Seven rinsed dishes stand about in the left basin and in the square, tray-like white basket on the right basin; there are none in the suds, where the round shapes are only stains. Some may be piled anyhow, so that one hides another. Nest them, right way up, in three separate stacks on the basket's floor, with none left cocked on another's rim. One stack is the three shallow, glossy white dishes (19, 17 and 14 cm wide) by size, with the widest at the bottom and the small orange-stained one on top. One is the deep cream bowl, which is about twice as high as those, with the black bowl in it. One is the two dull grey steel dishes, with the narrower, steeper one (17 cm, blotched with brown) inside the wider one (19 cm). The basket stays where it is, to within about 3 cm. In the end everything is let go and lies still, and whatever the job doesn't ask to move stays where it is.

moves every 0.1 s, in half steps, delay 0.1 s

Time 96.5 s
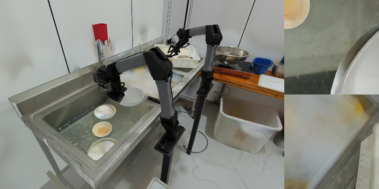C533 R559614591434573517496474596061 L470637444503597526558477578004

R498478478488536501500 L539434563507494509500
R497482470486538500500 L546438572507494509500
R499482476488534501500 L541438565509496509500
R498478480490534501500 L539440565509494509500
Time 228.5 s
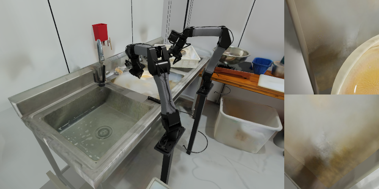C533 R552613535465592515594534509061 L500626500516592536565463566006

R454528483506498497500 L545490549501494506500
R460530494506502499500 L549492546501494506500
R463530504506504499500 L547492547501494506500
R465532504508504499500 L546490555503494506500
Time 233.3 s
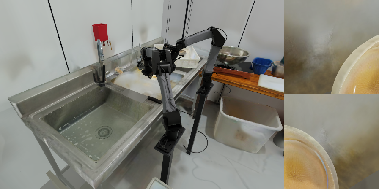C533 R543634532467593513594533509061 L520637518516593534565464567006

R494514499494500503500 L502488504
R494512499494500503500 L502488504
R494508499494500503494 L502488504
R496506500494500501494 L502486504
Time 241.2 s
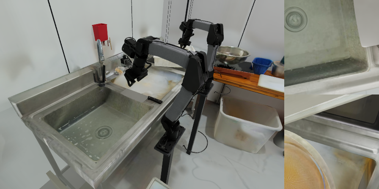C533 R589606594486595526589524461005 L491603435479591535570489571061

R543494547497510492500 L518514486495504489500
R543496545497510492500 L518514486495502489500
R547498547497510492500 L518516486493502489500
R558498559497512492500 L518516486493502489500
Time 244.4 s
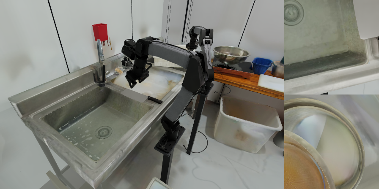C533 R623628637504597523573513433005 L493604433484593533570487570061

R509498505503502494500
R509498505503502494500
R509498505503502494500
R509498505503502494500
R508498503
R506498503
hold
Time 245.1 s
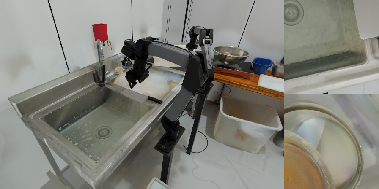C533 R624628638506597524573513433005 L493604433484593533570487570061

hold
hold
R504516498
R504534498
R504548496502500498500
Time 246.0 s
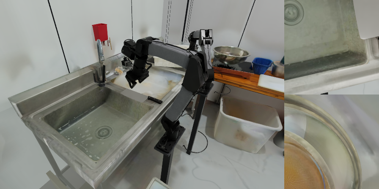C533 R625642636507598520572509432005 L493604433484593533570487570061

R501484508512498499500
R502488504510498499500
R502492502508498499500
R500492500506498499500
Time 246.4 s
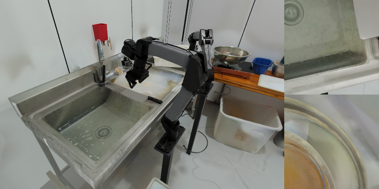C533 R625643637507597524572512432005 L493604433484593533570487570061

R500494498
R500500496
R501500494
R501498494
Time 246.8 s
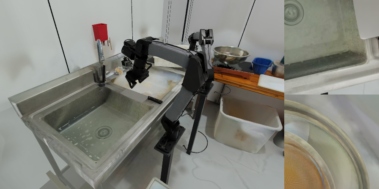C533 R625644638507596526572513432005 L493604433484593533570487570061

R499498494
R499498492
R499498492
R499498492
R499496492
R499496492
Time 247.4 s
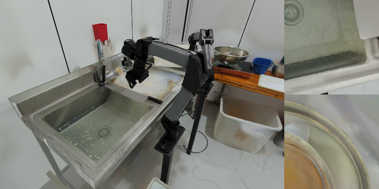C533 R625644638507596526572513432005 L493604433484593533570487570062

R499498492
R499496492
R499498492
R499496492
R499496492
R499496492
R499496492498498500514
R499498492498498500513
R499496492500498500508
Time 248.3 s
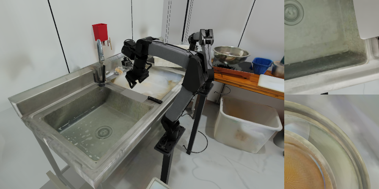C533 R625644638507596526572513432017 L493604433484593533570487570062

R499496492
R499494494
R498488496
R499460494500498500512
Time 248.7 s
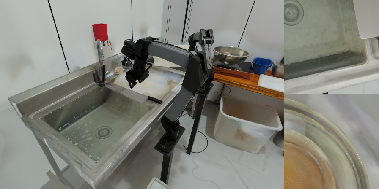C533 R625645637507596526572513432017 L493604433484593533570487570062

R499432490500498500512
R485392486500498500507
R474360483
R446382482500496504500
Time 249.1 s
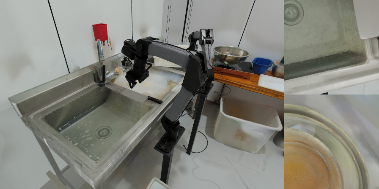C533 R625635640507596529572515433029 L493604433484593533570487570062

R424418477495496508500
R402460475491496509500
R420484477487498509500
R423504487487498511500
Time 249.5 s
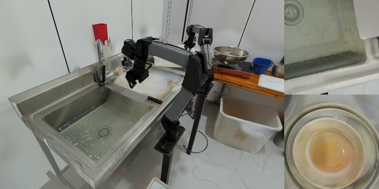C533 R613620640504594535575520437029 L493604433484593533570487570062

R420522495485498512500
R405536500485496512500
R416536493485496512500
R410534492486496515494
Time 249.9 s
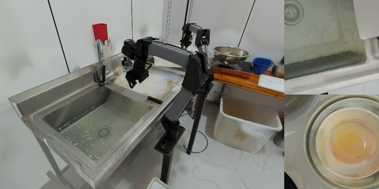C533 R603620643500593536576523439029 L493604433484593533570487570062

R410532498488496515494
R403532507490496517491
R414536498488496515494
R412548492488494515500
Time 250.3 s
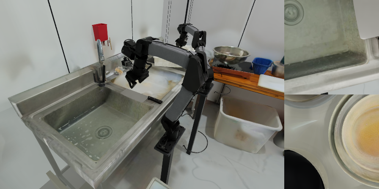C533 R591620647494592538576529442019 L493604433484593533570487570062

R412554492488494515500
R405558504492494517500
R415558509494496515500
R420570511494496515500
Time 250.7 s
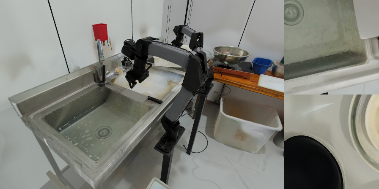C533 R581625646489593536576531443019 L493604433484593533570487570062

R426574514494496513500
R430588512491496513500
R443588506489496511500
R454588499487496509500
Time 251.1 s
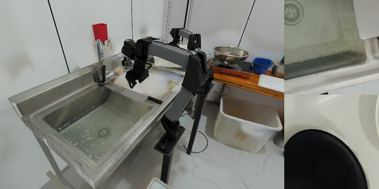C533 R574632648486592536576534445019 L493604433484593533570487570062

R466576496491498507500
R470572497491498507500
R472568495491498507500
R472546499495498508500
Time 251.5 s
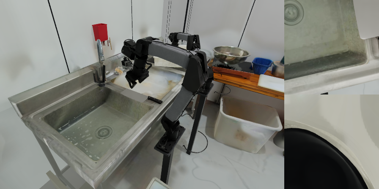C533 R573640648485593534576532444019 L493604433484593533570487570062

R472544497495498508500
R475546493493498505500
R475546489493498505500
R477544489493498505500
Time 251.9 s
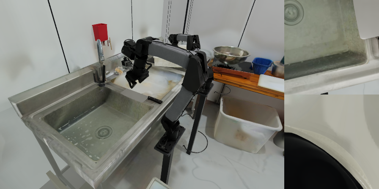C533 R573643649485593535576533444019 L493604433484593533570487570062

R477544487493498505500
R479536486491498505500
R483528486491500505500
R486524482490500503500
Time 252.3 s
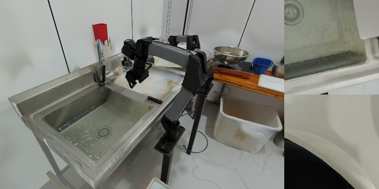C533 R571646650484592535576535445018 L493604433484593533570487570062

R486524482490500503500
R486524482490500503500
R486524482490500503500
R486524482492500503500
R486524482490500503500
R488524483492498503500
R490522483490498501500
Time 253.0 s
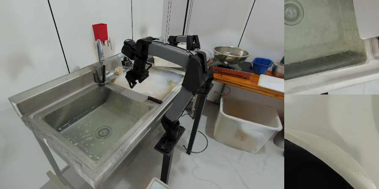C533 R571646650483592536575535445018 L493604433484593533570487570062

R490522483490498501500
R490520481490498501500
R490520481490498501500
R490522481490498501500
R490522481490498501500
R490522481490498501500
R490522481490498501500
R490522481490498501500
R490520481490498501500
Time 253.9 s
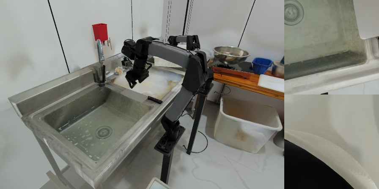C533 R571647650483592536575536445018 L493604433484593533570487570062

R492520483490498501500
R498520486492500499500
R501518490494500499500
R501518490494500499500
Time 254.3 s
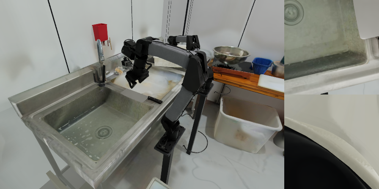C533 R569647649482592534575536445018 L493604433484593533570487570062

R501518490494500499500
R503516492494500497500
R503516492494500497500
R503516492494500497500
R503516492
R503516492
R503516492494500497500
R503516492494500497500
R503516492494500497500
R503516492
R503516492
R503514494
R503514494
R503514494
R503488494
R503460494
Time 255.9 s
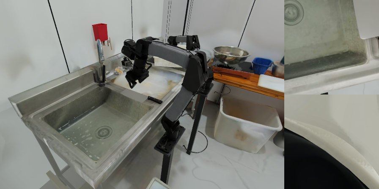C533 R569647649481592534575536444018 L493604433484593533570487570062

R503416494502500500500
R500382498510500503500
R503358492517500506500
R505338491525500509500
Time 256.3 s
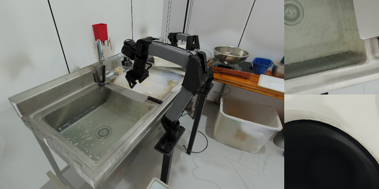C533 R569635649481591536575537445018 L493604433484593533570487570062

R530340465518502502500
R527358471518502502500
R545356455514502498500
R558384446507504491540
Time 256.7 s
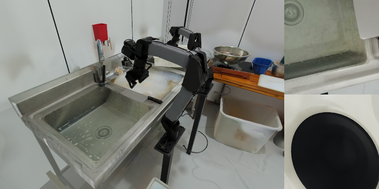C533 R571620644479590539574540447018 L493604433484593533570487570062

R572406436498504484540
R578424428492504479524
R571444443494502481500
R577446444500502482500
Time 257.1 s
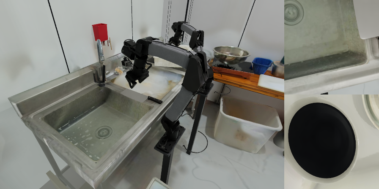C533 R577614635485594532576531443061 L493604433484593533570487570062

R583444441504502482500
R590444434506502483500
R573440458511502487500
R571448462516502486500
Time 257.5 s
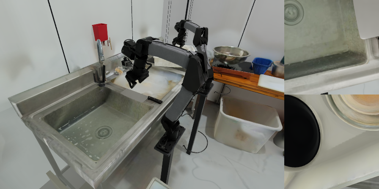C533 R587611623492596527577523441061 L493604433484593533570487570062

R571460460516502486500
R580466449516502484500
R568456471521500488500
R567452475523500489500
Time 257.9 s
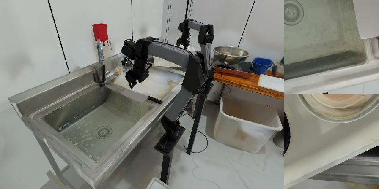C533 R596611613498597524578517440061 L493604433484593533570487570062

R567456473524500487500
R577466458520500484500
R566464471520500486500
R568460471522500486500
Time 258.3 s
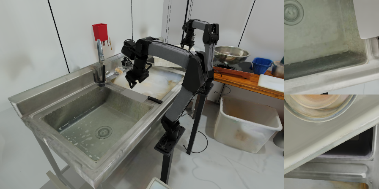C533 R604609604502597526579514440061 L493604433484593533570487570062

R568464467520500486500
R578470452518500484500
R566466465518500486500
R566466465518500486500
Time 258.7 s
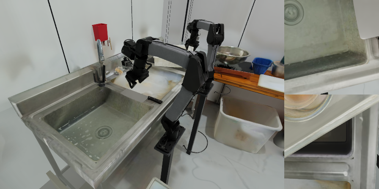C533 R613608596506596528579512440061 L493604433484593533570487570062

R568470463516500486500
R574476452514500483500
R562474465516498486500
R554472470513498487500
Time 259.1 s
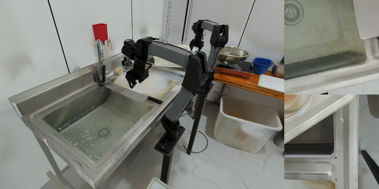C533 R621607588510595530579511440061 L493604433484593533570487570062

R549476475511498487500
R549482475509498487500
R545482473509498489500
R539480478509498489500
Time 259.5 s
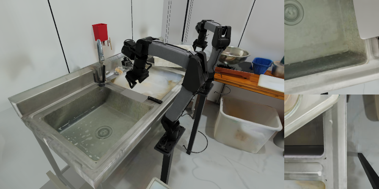C533 R626607584512594531579510440061 L493604433484593533570487570062

R532480481509498491500
R530482483509498491500
R530484481507498491500
R528484481507498493500
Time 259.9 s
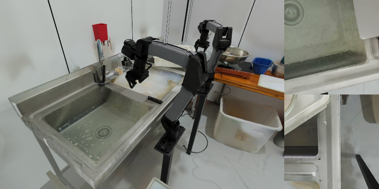C533 R628606582513594532580510440061 L493604433484593533570487570062

R528484483507498493500
R524486483507500493500
R518486486507498495500
R515486490507498495500
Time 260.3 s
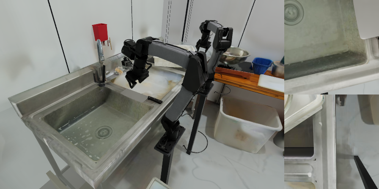C533 R630606581514593533580509441061 L493604433484593533570487570062

R513484493507500495500
R513486493507500495500
R513486493507500495500
R511486493507500495500
R511486493507500495500
R513486493507500495500
R513486493507500495500
R513486493507500495500
R511484493507500495500
R511484493507500495500
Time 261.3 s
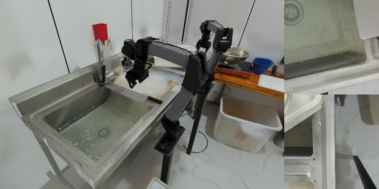C533 R631606580514593533580509441061 L493604433484593533570487570062

R511486495505500494500
R512490497505500494500
R512490497
R510490497
R510490497
R512490497
R512490497
R510490497
R510490497
R512490497
R512490497
R510490497
R510490497
R512490497
R512490497
R510490497
R510490497
R510490497
R512490497
R512490497
R510492497
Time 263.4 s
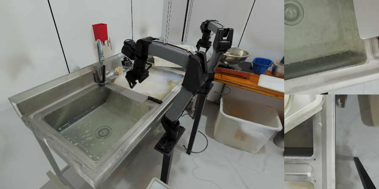C533 R631605580514593535580510441061 L493604433484593533570487570062

done
